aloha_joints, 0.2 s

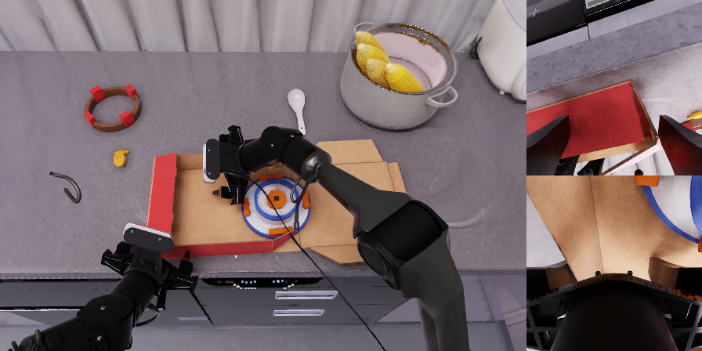R joints 34 127 -101 35 41 -85, 417 82 33, 24 59 -77, -95 -3 -32, 84. L joints -52 67 -23 64 34 -82, 235 179 45, 71 -7 -70, 26 95 17, 83. Camera -8 -2 711, 52 -2 -85, -3 -100 0
[-0.903, 1.164, -0.393, 1.110, 0.594, -1.430, 0.97, 0.600, 2.215, -1.762, 0.611, 0.716, -1.490, 0.98]

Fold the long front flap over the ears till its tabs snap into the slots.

[-0.954, 1.192, -0.428, 1.099, 0.657, -1.441, 0.96, 0.606, 2.246, -1.742, 0.580, 0.733, -1.508, 0.98]
